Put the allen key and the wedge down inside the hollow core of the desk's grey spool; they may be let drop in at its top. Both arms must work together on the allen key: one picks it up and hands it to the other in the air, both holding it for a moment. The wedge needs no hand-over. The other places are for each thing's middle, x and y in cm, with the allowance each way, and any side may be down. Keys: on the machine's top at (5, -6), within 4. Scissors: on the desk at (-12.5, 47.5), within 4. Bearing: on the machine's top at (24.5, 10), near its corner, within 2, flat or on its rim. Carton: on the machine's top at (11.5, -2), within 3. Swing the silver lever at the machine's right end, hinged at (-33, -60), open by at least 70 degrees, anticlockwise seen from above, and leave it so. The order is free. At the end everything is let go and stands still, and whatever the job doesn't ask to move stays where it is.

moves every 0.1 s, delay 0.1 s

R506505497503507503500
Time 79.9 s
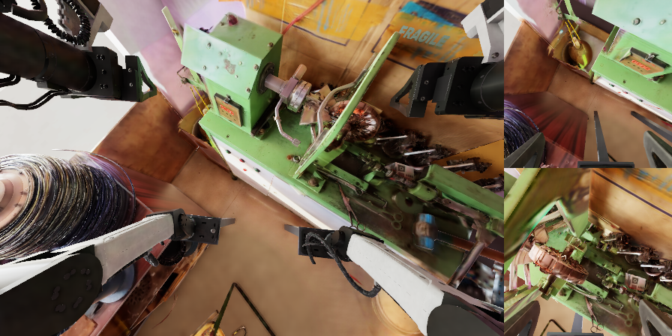C573 R574566298504588547600500493094 L437567311504589546600500491094

R512509494506514506500
R516511491509520508500
R517504491514523508500
R516501493517523509500
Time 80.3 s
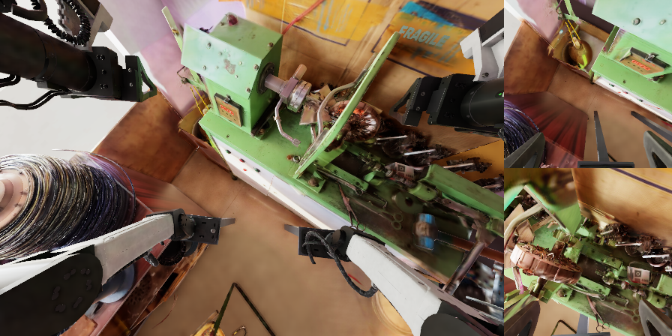C573 R578573295506588546598504480094 L437567311504589546600500491094

R516501495517524509500
R517503497517524509500
R517503498517523509500
R518504497518523509500
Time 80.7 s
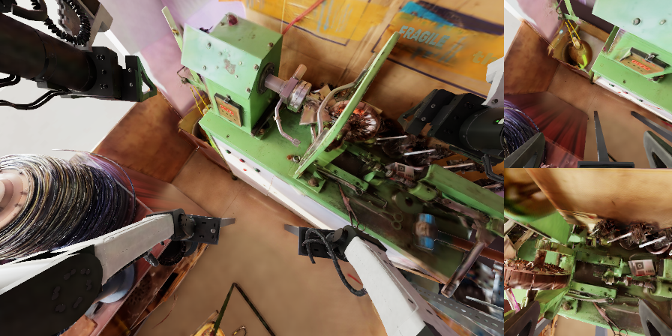C573 R584578290512584553589515457094 L437567311504589546600500491094

R518503496518523509500
R518503496518523508500
R518502496518523508500
R519503496518523508500
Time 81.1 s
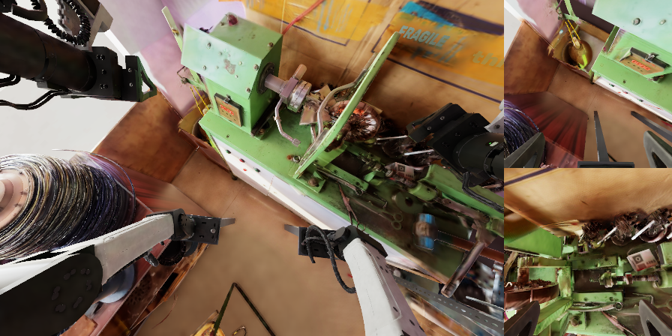C573 R589584286519579559574528438094 L437567311504589546600500491094

R520503495519523507500
R520504495519523507500
R520504494519523506500
R521503494519523506500
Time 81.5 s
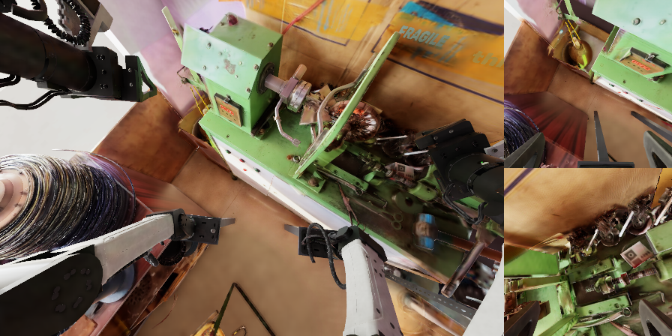C573 R595590282528574561553541426094 L437567311504589546600500491094

R521504493519523506500
R521504492519522506500
R521505491519522505500
R521504491519522505500
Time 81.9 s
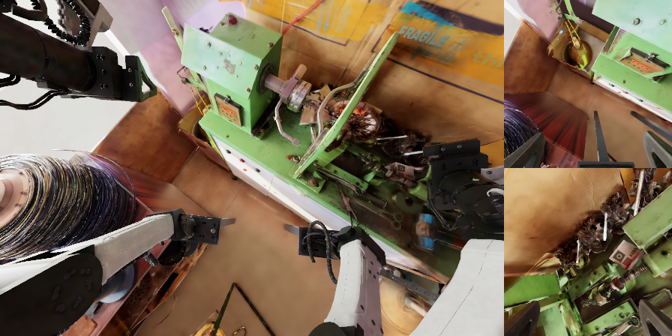C573 R602598276539568561526556421094 L437567311504589546600500491094

R521504490519522504500
R522504490519522504500
R522505489518522504500
R522505488518522504500
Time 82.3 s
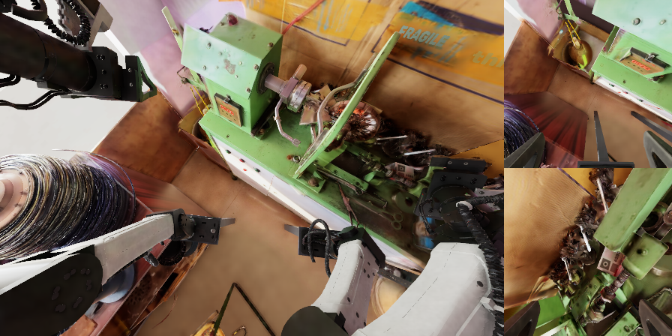C573 R607605271549565559502566425094 L437567311504589546600500491094

R522505487519522503500
R522506486519522503500
R522505486519522502500
R522504486518522502500
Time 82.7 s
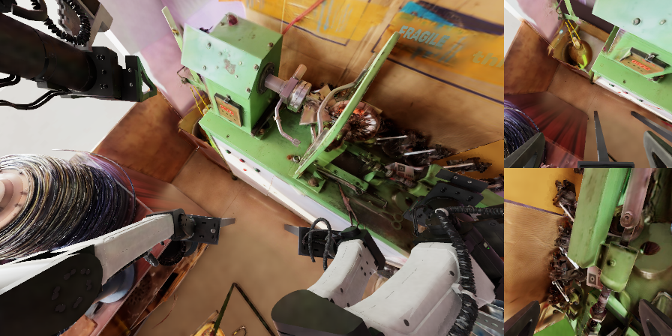C573 R612612264558562553479574437094 L437567311504589546600500491094

R522505485518522501500
R522506484518523501500
R522508482517523502500
R524505486517521500500
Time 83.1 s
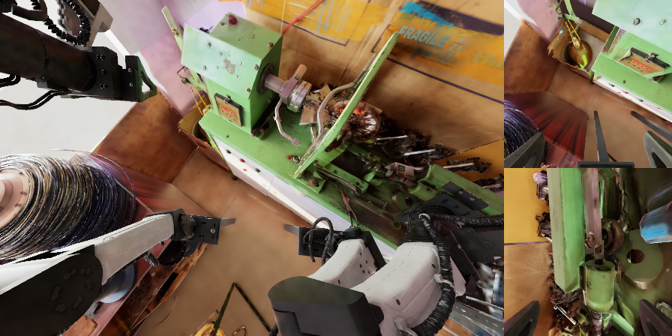C573 R616618260565559549463580452094 L437567311504589546600500491094

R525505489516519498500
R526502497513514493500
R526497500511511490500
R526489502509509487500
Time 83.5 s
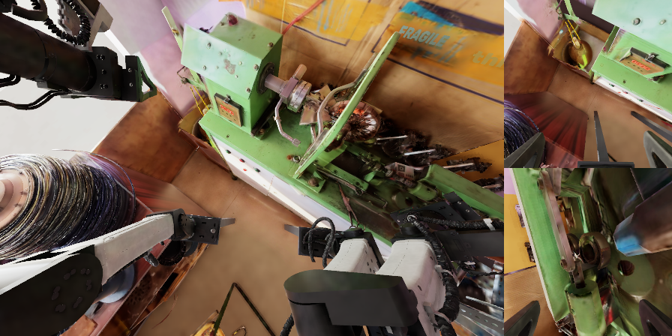C573 R620625257569557545452582469094 L437567311504589546600500491094

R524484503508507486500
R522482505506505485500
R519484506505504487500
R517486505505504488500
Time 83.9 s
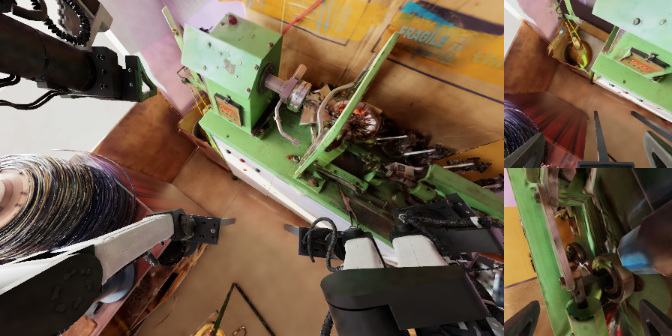C573 R624627258574551544455586476094 L437567311504589546600500491094

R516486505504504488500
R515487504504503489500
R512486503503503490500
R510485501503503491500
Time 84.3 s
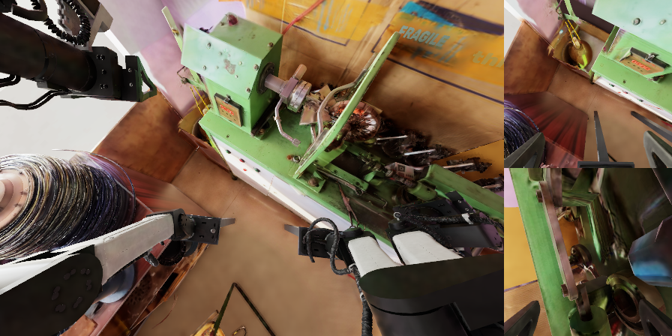C573 R627627260576547545459588478094 L437567311504589546600500491094

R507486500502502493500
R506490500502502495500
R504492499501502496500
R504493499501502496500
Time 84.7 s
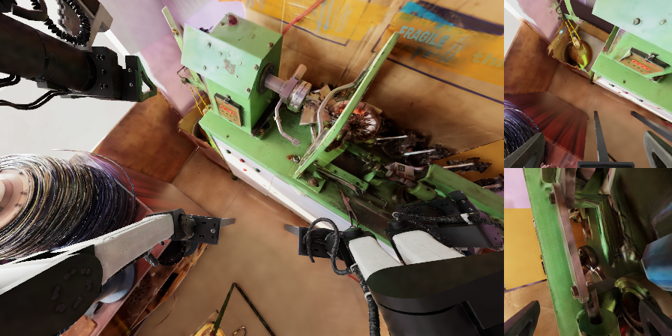C573 R628626260578543545462590480094 L437567311504589546600500491094

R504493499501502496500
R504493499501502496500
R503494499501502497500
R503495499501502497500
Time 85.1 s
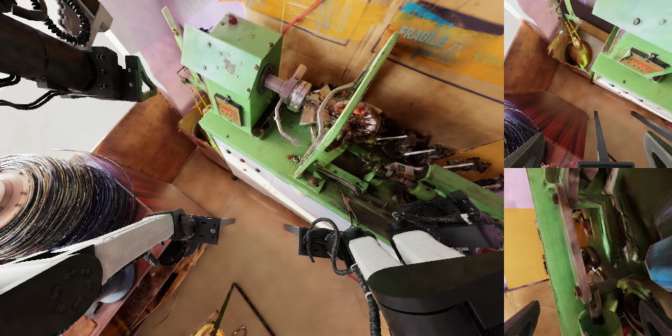C573 R628625260579542545463591480094 L437567311504589546600500491094

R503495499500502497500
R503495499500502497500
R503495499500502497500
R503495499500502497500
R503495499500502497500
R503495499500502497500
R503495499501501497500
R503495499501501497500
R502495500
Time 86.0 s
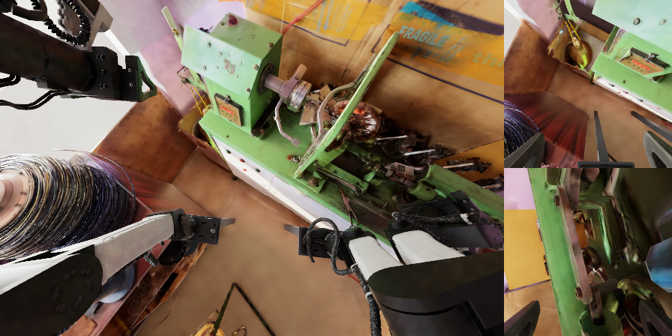C573 R629625260579542545463591481094 L437567311504589546600500491094

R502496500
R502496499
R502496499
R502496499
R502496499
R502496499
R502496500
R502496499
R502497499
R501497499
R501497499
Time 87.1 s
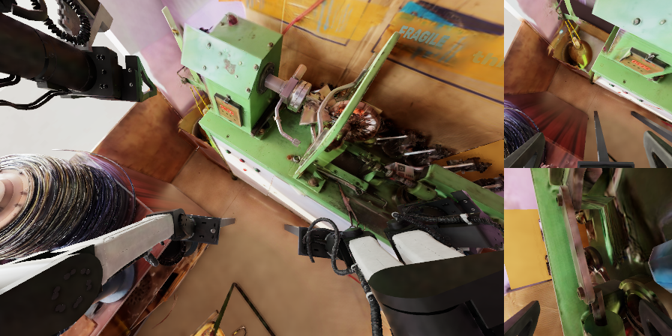C573 R629625260580541545464591481094 L437567311504589546600500491094

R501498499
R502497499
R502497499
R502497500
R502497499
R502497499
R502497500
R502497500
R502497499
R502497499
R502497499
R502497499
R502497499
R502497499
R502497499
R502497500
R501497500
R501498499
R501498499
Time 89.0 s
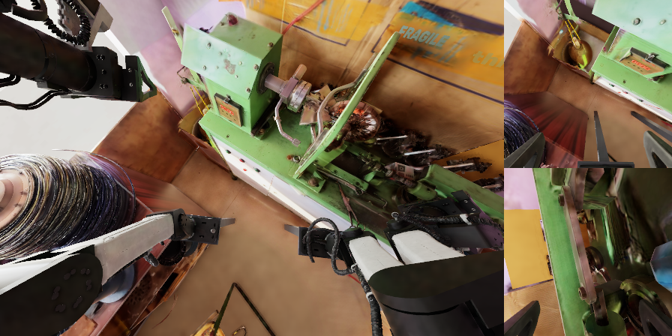C573 R629624260580540545464592481094 L437567311504589546600500491094

hold
R497499503500502500500
R492500506
R489501508499503501500
R489501506499504501500
R491503503499505501500
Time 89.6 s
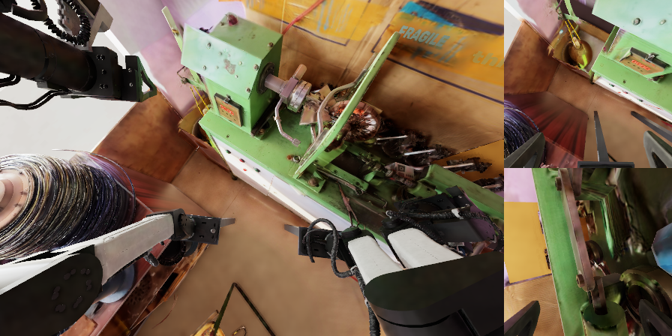C573 R626624264580539545465592481094 L437567311504589546600500491094

R491508500499506502500
R493511497498505502500
R496509497499504501500
R499508497500504500500
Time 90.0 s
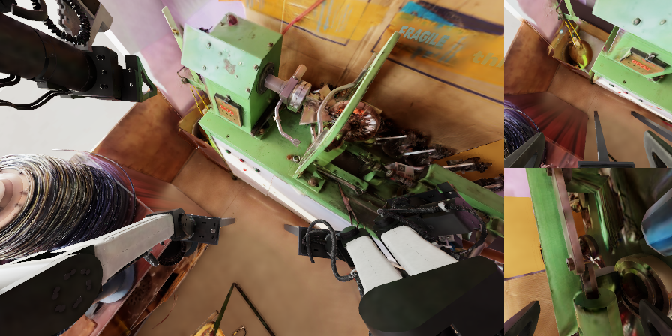C573 R623626264580542543463591481094 L437567311504589546600500491094

R500508499
R501503500
R499506499
R497510499
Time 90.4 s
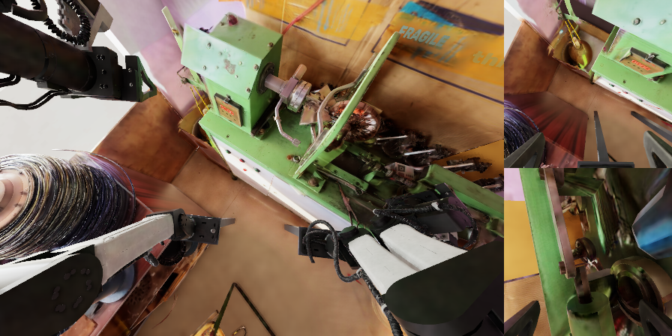C573 R624628264582540542464592482094 L437567311504589546600500491094

R497510499
R496510498
R495510497498500503500
R495510497498500503500
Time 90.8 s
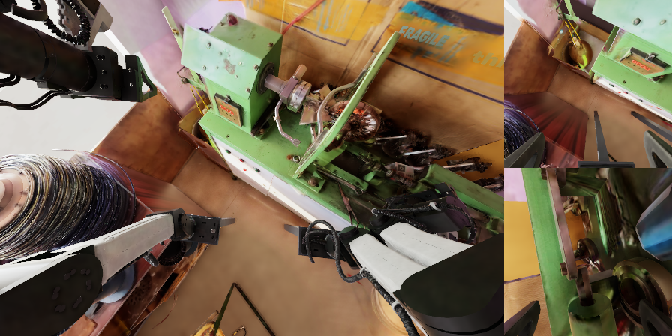C573 R624627265582539541465592483094 L437567311504589546600500491094

R495510497498500503500
R495510497498500503500
R495510497498500503500
R495510497498500503500
R495510497498500503500
R495510497498500503500
R495510497498500503500
R495510497498500503500
R495509497498500503500
R496508497
R496508497
R496508497
R496508497
R496508498
R496508498
R496508498
R496508497
R496508497
R496508498
R495510497497500505500
R494512497496500507500
R493513497496500508500
R492514497495500509500
R490514497495500510500
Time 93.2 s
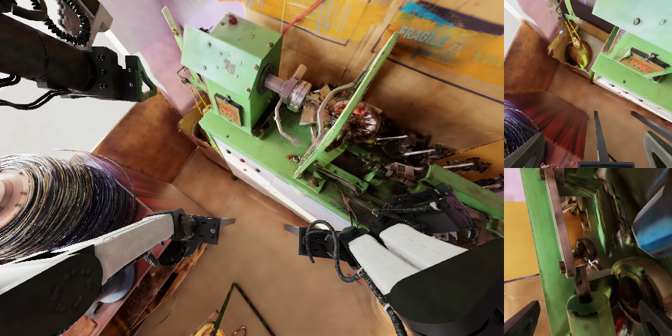C573 R624628264582540541464592482094 L437567311504589546600500491094

R488514497495500510500
R488515497494500511500
R488515497494500511500
R487515497494500511500
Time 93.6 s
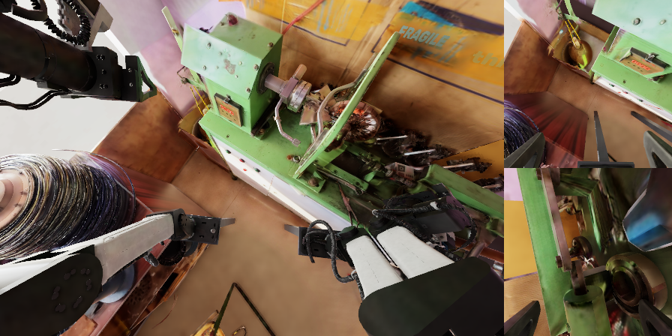C573 R621628264581543540461590481094 L437567311504589546600500491094

R486515496494500512500
R486515496494500512500
R486515496494500512500
R488515497495500510500
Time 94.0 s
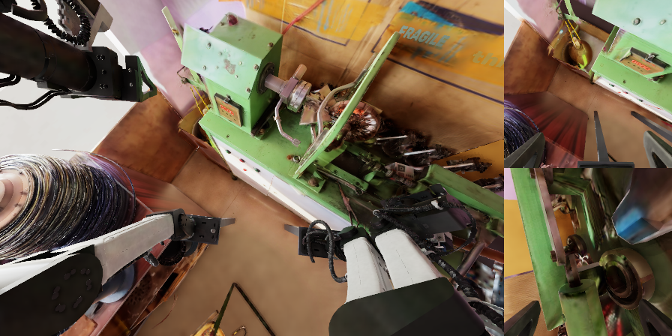C573 R618630263577550539455586477094 L437567311504589546600500491094

R498499501499500503500
R500499502
R500499502
R500499502
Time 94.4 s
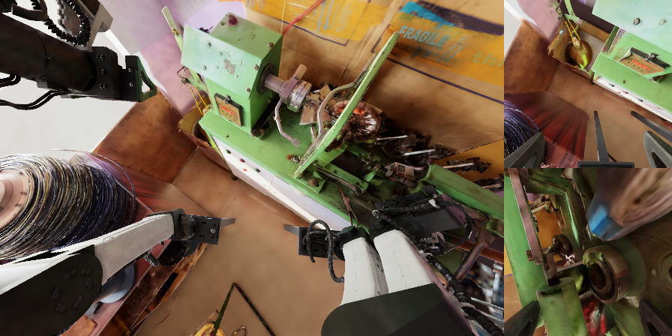C573 R616632262575554538452584475094 L437567311504589546600500491094

R500499502
R500499502
R500499502
R500499502
R501498502
R501498502
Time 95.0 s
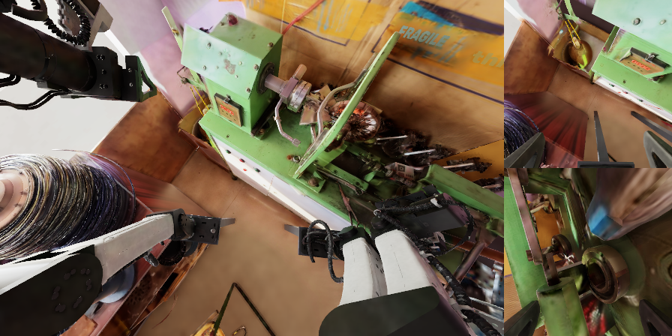C573 R616632262575555537451583475094 L437567311504589546600500491094

R501497502
R501497503
R497488500
R493478497499498499500
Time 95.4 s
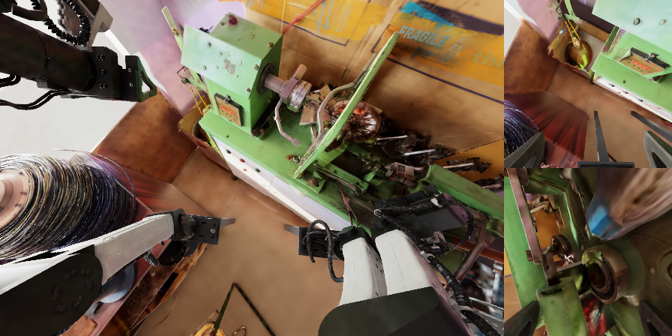C573 R616632262574556537450583475094 L437567311504589546600500491094

R491478496495494497500
R495479498491489494500
R501478503488485489500
R506472507488481484500
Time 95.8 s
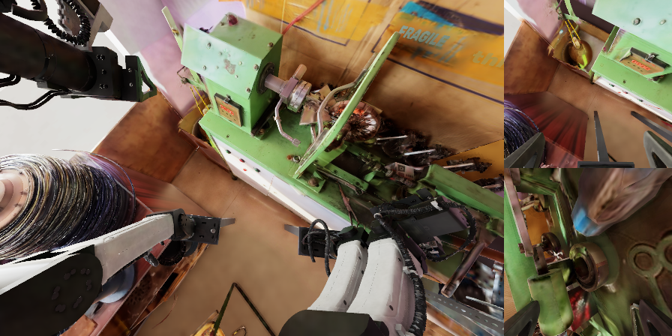C573 R610633258570563534448577463094 L437567311504589546600500491094

R507470509488479482495
R507469510488477481495
R509466512489476479495
R511461512490476477500
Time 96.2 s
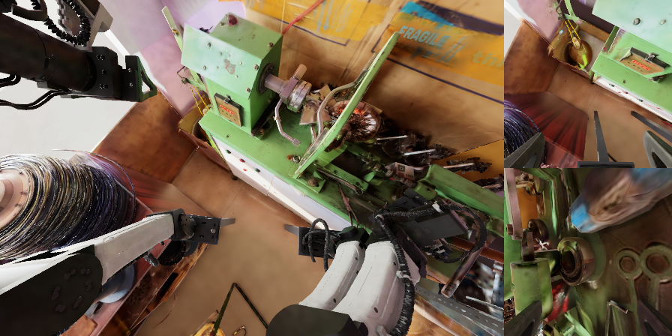C573 R607634256566567535457571443090 L437567311504589546600500491094

R513459512490476476500
R514458512491476475500
R515457512491476474500
R516456513491476473500
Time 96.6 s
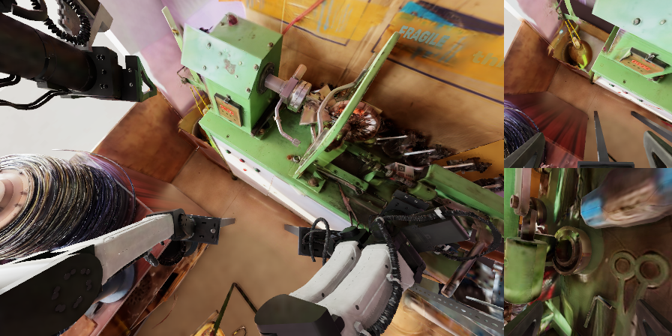C573 R605635255562569537477561424088 L437567311504589546600500491094

R516456513490476473494
R517456512490476473494
R519456511490476473500
R519457510490477472500
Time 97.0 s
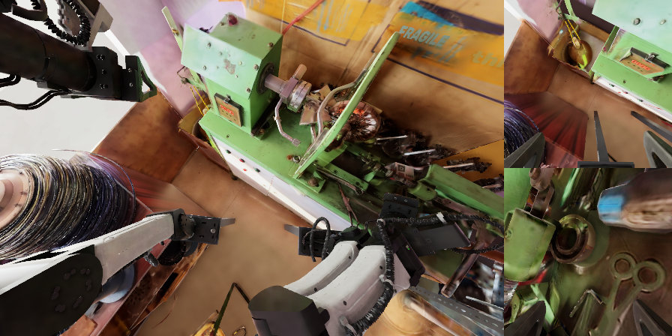C573 R603635254559571539499549413083 L437567311504589546600500491094

R520458511490476472500
R520459511489476472500
R522460510489476472500
R522461509489476472500
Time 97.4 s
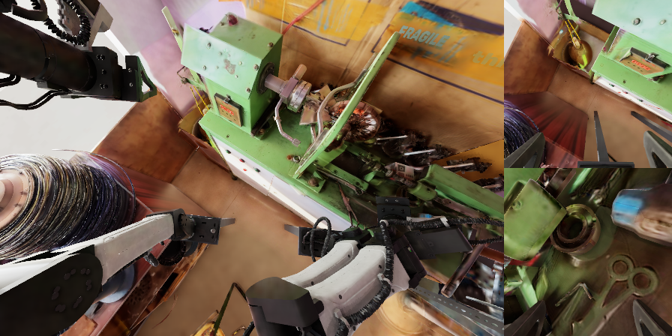C573 R602636253556573540521534408083 L437567311504589546600500491094

R523463508489477472500
R523466509488477472500
R524468509488476473500
R524471507488477474500
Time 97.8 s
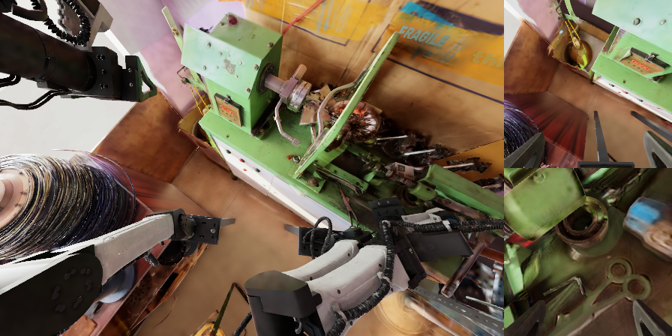C573 R601637252555574539539519410083 L437567311504589546600500491094

R524470508493482476500
R527469512497486477500
R529470514501490479500
R531471515502492480500
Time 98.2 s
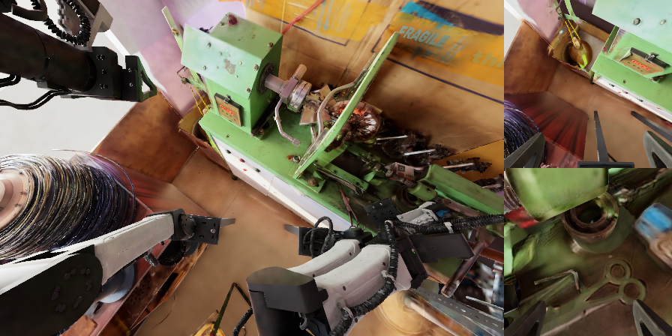C573 R601638251553576538552507415083 L437567311504589546600500491094

R534471515503493479500
R535471516504494479500
R534469514505495478500
R533467513505496478500
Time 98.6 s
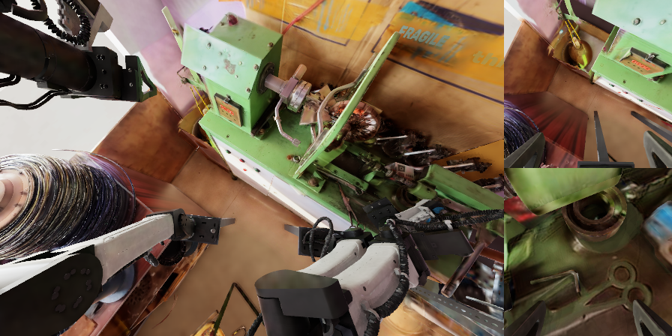C573 R601641252550578538556505417083 L437567311504589546600500491094

R532465512506497478500
R531465512506497479500
R530466512506497480500
R530466512505497480500
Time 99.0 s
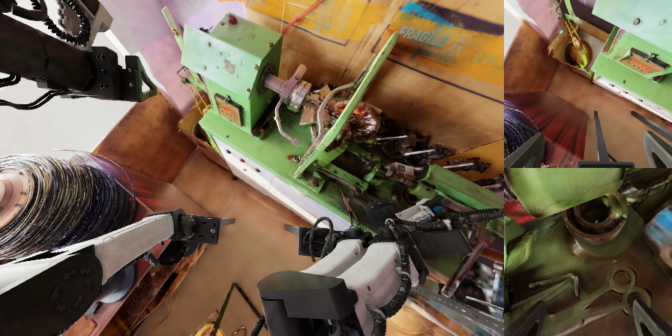C573 R602640252551577539557504418083 L437567311504589546600500491094

R529466512505497481500
R529467511505497481500
R529467511506498481500
R529466511506498481500
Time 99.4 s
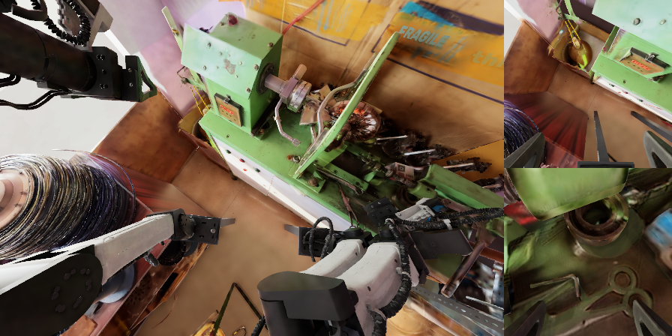C573 R602640252551576539557504418083 L437567311504589546600500491094

R529467510506498481500
R529467510506498481500
R529467510506498481500
R529467511506498481500
R529467511506498481500
R528468510505498482500
R527469510505498483500
R526470509505498483500
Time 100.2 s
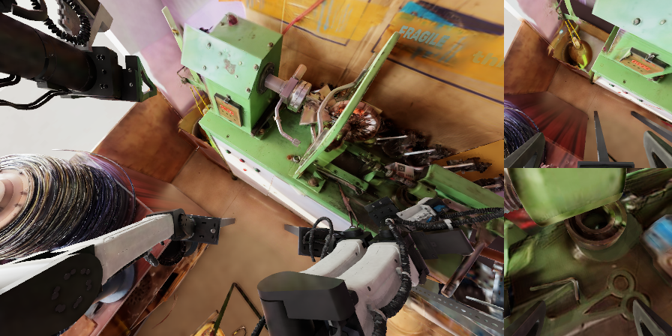C573 R603639253553575540558503418083 L437567311504589546600500491094

R526470509505499483500
R526469509505499483500
R526469509505499483500
R526470509505499484500
R526470509505499484500
R526469509505499483500
R526469509505499483500
R526470509505499483500
R500500500500500500500
hold
R502498501
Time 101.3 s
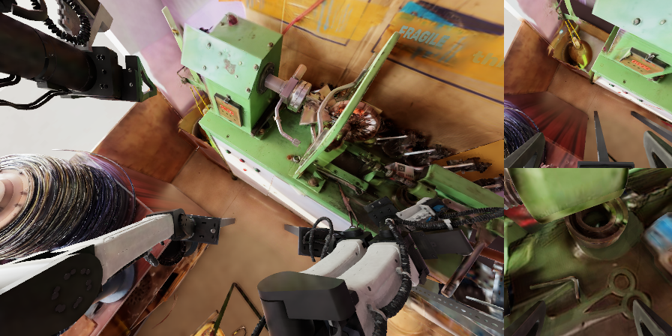C573 R602641252550577539558504418083 L437567311504589546600500491094

R510490503502500494500
R512489504502500493500
R512489504502500493500
R519484507504500489500
R531473511507499481500
R537466513508499476500
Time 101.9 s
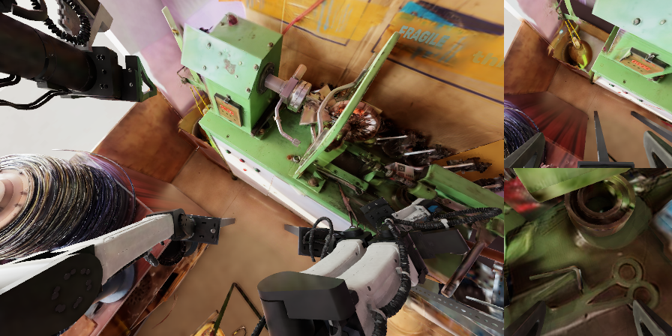C573 R600642252549578538558504418083 L437567311504589546600500491094

R536467512508499477500
R533467511507499479500
R529469510506499482500
R526471510506499483500
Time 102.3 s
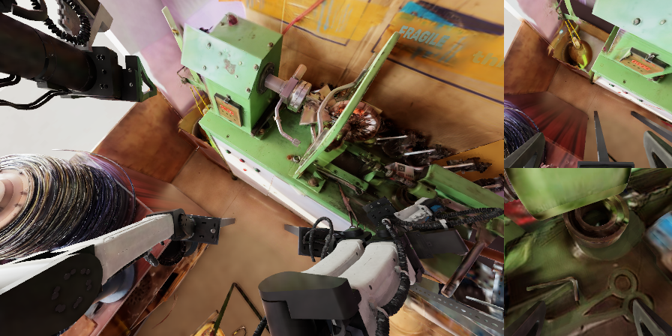C573 R603641253553575540558502419083 L437567311504589546600500491094

R525472509506499484500
R525472509506499484500
R524472509505499485500
R524473509505499485500
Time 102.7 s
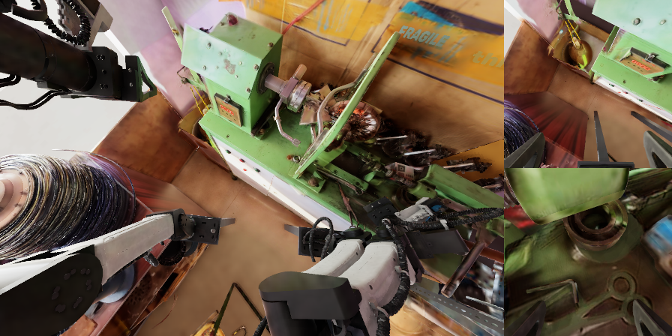C573 R603641253554574540558502419083 L437567311504589546600500491094

R524473508505499485500
R524473508505499485500
R524472509506499484500
R524472509506499484500
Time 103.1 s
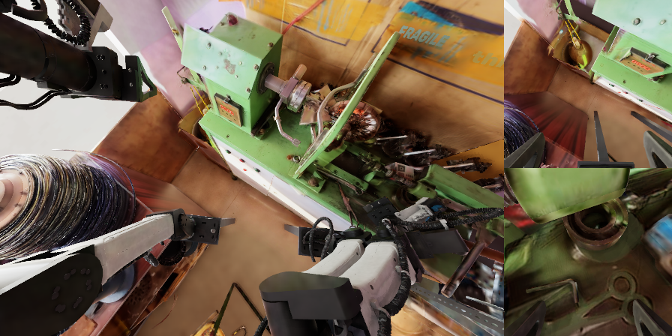C573 R603641253554574540558502419083 L437567311504589546600500491094

R524472509506499484500
R524472509506499484500
R500500500500500500500
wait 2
R506494502501500496500
R506494502501500496500
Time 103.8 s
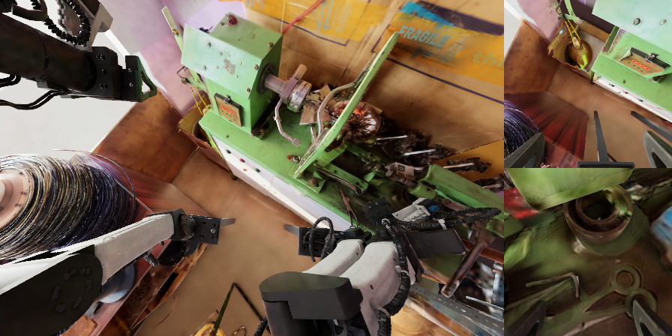C573 R602642252551576539558503419083 L437567311504589546600500491094

R509494503502500496500
R512493504502500495500
R515492506502500494500
R517490508503500493500
R518489508503500492500
R518489508503501492500
